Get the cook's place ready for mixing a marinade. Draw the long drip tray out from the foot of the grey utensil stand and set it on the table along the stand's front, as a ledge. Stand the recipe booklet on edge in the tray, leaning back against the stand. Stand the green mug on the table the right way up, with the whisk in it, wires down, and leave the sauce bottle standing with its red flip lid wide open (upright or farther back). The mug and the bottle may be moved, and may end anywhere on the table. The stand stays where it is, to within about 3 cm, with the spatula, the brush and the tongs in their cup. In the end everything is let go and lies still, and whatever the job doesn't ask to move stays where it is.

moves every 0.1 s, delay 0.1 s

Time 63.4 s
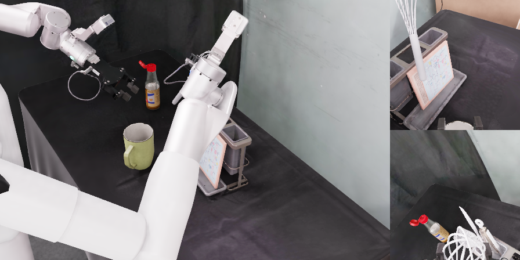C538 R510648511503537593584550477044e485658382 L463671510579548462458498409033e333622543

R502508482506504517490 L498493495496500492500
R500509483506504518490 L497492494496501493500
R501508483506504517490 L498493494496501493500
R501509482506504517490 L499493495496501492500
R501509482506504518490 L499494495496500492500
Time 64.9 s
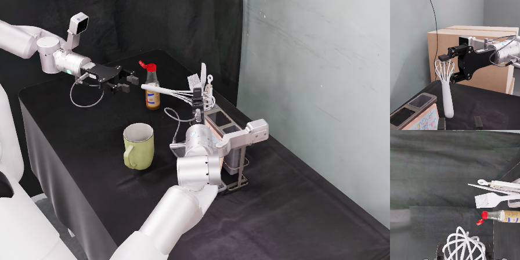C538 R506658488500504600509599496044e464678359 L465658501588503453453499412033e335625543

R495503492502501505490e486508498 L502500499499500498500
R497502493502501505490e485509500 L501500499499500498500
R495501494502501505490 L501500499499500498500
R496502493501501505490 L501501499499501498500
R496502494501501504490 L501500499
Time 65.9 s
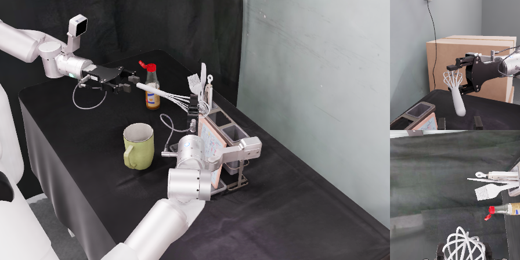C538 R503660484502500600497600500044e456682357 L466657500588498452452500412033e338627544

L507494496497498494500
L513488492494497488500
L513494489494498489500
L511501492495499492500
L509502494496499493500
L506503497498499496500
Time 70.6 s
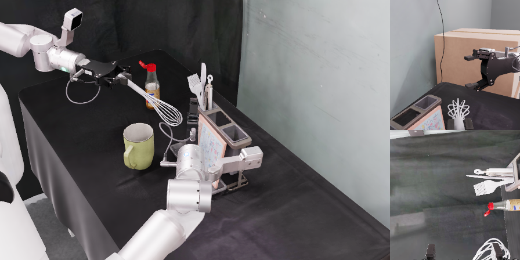C538 R503660476502500600496600500066e451683353 L462655503590507458458499409012e330624541

R500500491e492503500 L497493506509500515490
R500499491 L497493505509500516490
R500499491 L497493505509501516490
R501500490 L498494506509501516490
R501500490 L499495506509501516490
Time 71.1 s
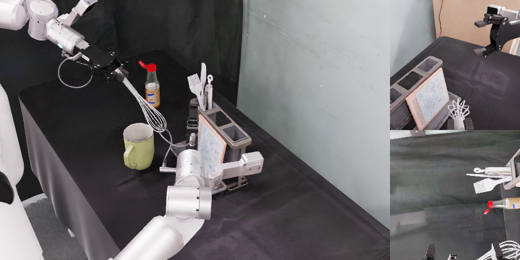C538 R503660472502500600496600500066e449683351 L460656506582541461458499409012e327622540

R500500490e494501498 L499495506509501516490
R500500491e494502499 L499496506509501515490
R500500495 L501495503506501509490
R500500496 L501497503504501506490
R500499496 L499501505503501507490e513501504
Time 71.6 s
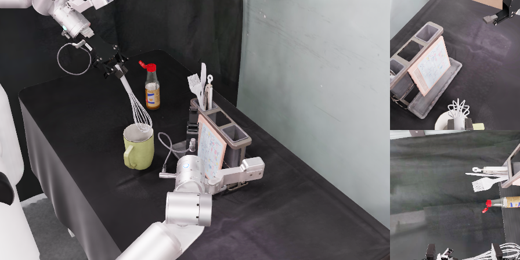C538 R503660468502500600496600500066e447683350 L458656509568565467457500410012e336619544

R501499495 L499501506504500508490e515500505
R501500495 L499503505504500508490
R500500497 L500501502502501505490
L501498501
hold
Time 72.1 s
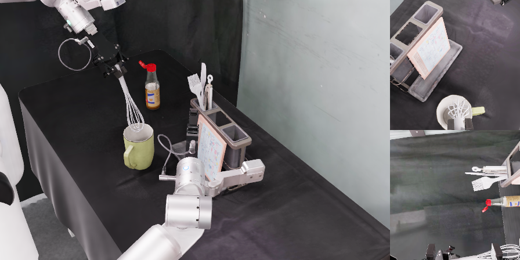C538 R503660467502500600496600500066e446683349 L457657511560574470456500410012e341618546

hold
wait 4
L500511502
L500522505
L498534503
L498538501
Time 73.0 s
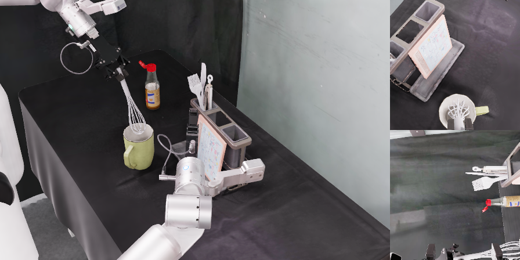C538 R503660467502500600497600500066e446683349 L458662513561574471456501410012e341619546

L498528499
L498526498
L500526499
L498529498
L499517499
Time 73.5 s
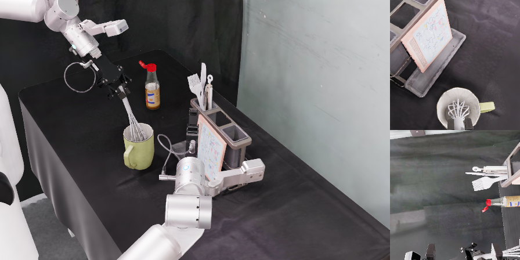C538 R503660467502500600497600500066e446683349 L458675513560574471456500410012e340622545

L499514499
L500514500
L499515499
L499512499
L500510499
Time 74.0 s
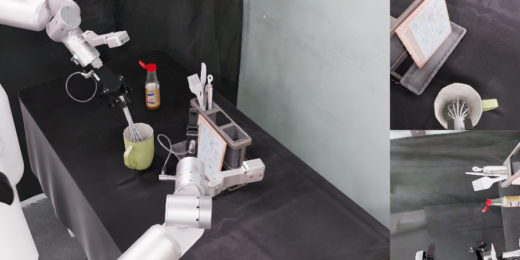C538 R503660467502500600497600500066e446683349 L458682513560574471456500410012e341623546

L500510500
L500509500
L499509499
L499508499
L499505499
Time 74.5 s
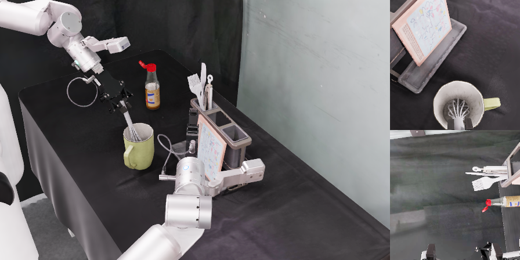C538 R503660467502500600497600500066e446683349 L458686513560574471456500410012e341624546

L500502500
hold
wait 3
L500501499500499500528
L500501499500499500528
L499500498500500500524
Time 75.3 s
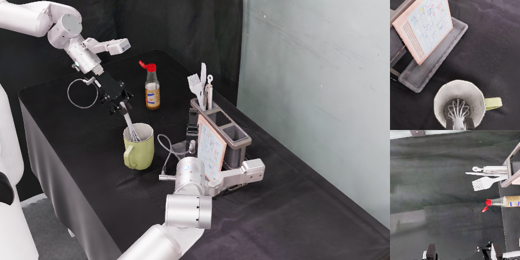C538 R503660467502500600497600500066e446683349 L458687513560574471457500410024e341624546

L499500500500500500507
hold
hold
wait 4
L494492503
L487484506
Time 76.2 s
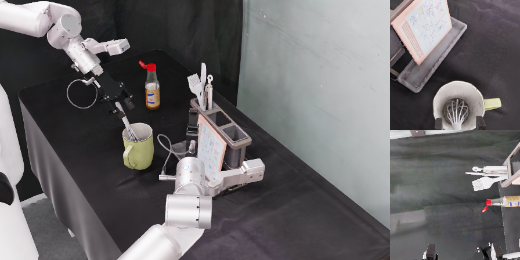C538 R503660467502500600497600500066e446683349 L457687513560574471457500410039e340624545

L486478510
L486477510
L485477510
L485477509
L492486507
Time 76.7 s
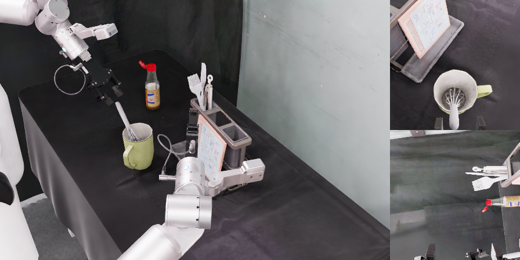C538 R503660467502500600497600500066e446683349 L449677516560575470457499410039e332622543

L499494503
hold
hold
hold
hold
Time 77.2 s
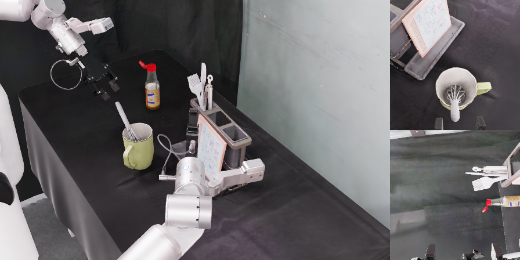C538 R503660467502500600497600500066e446683349 L448675517560574471457500410039e330622541

hold
hold
hold
hold
hold
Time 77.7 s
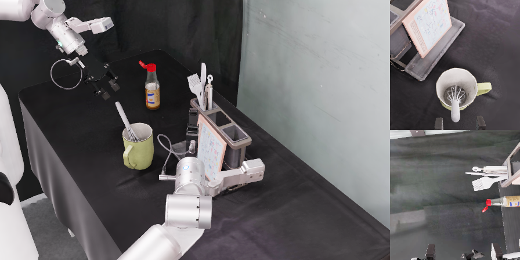C538 R503660467502500600497600500066e446683349 L448675517560574471457500410039e330622541

hold
hold
hold
hold
hold
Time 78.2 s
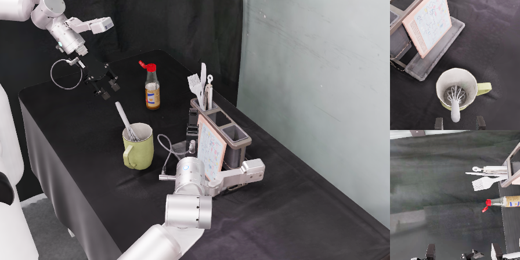C538 R503660467502500600497600500066e446683349 L448675517560574471457500410039e330622541

done
